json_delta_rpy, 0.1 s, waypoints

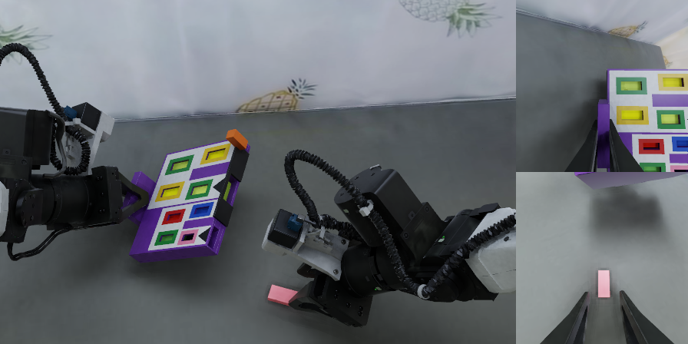R 190 -46 41, 22 61 -76, 94 -35 -1, 40. L 320 154 58, 39 -65 -65, -29 -76 58, 12. Camera -183 35 808, 58 -4 -81, -7 -100 0

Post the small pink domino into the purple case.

{"right": {"position": {"x": 0.1, "y": 2.0, "z": -18.0}, "rotation": {"roll": 0.5, "pitch": -0.4, "yaw": 0.0}, "grip": 0.44}, "left": {"position": {"x": 0.2, "y": -0.2, "z": 0.3}, "rotation": {"roll": 0.5, "pitch": 0.1, "yaw": 0.0}, "grip": 0.00}}
